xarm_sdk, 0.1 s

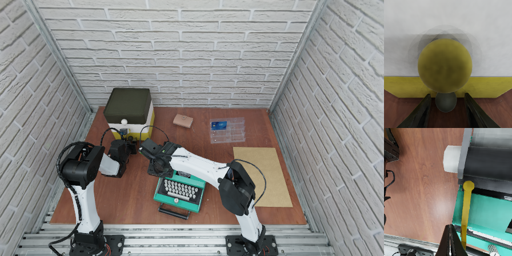R 258 76 119, 21 24 -95, -11 -96 -26, 0. L 492 268 35, 94 -1 -35, -1 -100 0, 53. Camera -124 -56 905, 63 -1 -78, 0 -100 1
right.set_servo_cartesian([257.9, 76.0, 118.8, -164.5, -10.0, -9.3])
right.set_gripper_position(0)
left.set_servo_cartesian([492.2, 267.8, 34.9, -179.8, -69.7, -0.8])
left.set_gripper_position(487)

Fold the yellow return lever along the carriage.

right.set_servo_cartesian([255.3, 60.2, 126.7, -165.3, -14.1, 0.6])
left.set_servo_cartesian([493.8, 269.1, 37.7, -179.4, -70.5, -1.9])
left.set_gripper_position(475)
